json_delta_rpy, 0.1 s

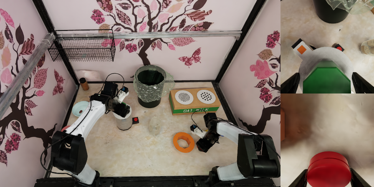R 202 -317 17, -1 0 -100, 61 -79 -1, 67. L 374 169 180, 42 -29 -86, -57 -82 0, 91. Camera -132 62 905, 65 0 -76, -2 -100 -1

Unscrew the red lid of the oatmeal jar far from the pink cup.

{"right": {"grip": 0.35}, "left": {"position": {"x": 0.3, "y": 0.2, "z": -1.0}, "grip": 0.96}}
